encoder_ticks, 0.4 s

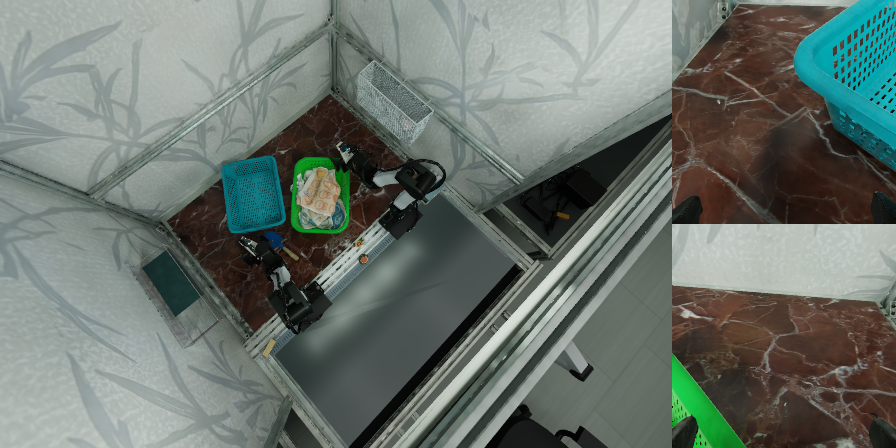R joints 9 84 23 42 13 -2, 388 -278 132, 95 -6 -32, -3 -100 9, 92. L joints -7 78 19 29 -23 -9, 343 320 85, 83 27 -48, 27 -96 -7, 92. Camera -67 167 1302, 17 -16 -97, -68 -73 0
2153,3000,2308,2528,2191,2022,92,1965,2935,2264,2380,1785,1950,92

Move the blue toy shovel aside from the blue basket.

2153,3000,2308,2528,2191,2022,92,1820,2815,2365,1876,1815,1770,56
